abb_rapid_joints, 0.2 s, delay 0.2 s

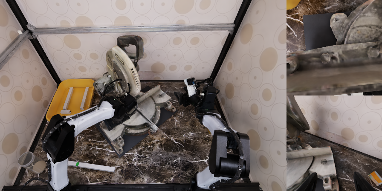R joints -9 89 53 17 -37 -12, 455 -273 218, 83 49 -27, 50 -86 -1, 61. L joints -42 113 92 -63 -23 -77, 337 90 105, 31 24 -92, 58 -81 -1, 82. Camera -129 -65 882, 64 0 -77, -1 -100 -1
T_ROB_R: MoveAbsJ [-8.7,89.1,52.5,16.9,-37.4,-12.1], vmax, fine, tool0;
T_ROB_R: g_MoveTo 61.3;
T_ROB_L: MoveAbsJ [-41.8,113.4,91.7,-63.4,-23.3,-76.5], vmax, fine, tool0;
T_ROB_L: g_MoveTo 82.1;

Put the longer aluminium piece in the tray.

T_ROB_R: g_MoveTo 62.1;
T_ROB_L: MoveAbsJ [-41.9,112.8,91.9,-63.9,-22.9,-76.6], vmax, fine, tool0;
T_ROB_L: g_MoveTo 39.9;
